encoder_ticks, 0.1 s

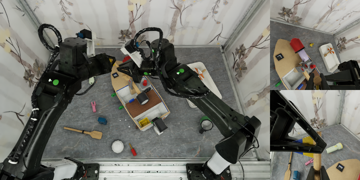R joints 37 103 103 -20 -35 -6, 364 90 329, 24 91 -33, 94 -30 -14, 11. L joints -20 83 95 -42 16 -34, 375 123 363, 68 -53 -50, -20 -79 57, 11. Camera 2 36 858, 45 0 -89, 0 -100 0
2471,3218,3217,1823,1646,1981,11,1815,2991,3131,1565,2231,1657,11

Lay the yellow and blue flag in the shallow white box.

2470,3219,3217,1822,1646,1978,0,1817,2989,3126,1567,2233,1658,27
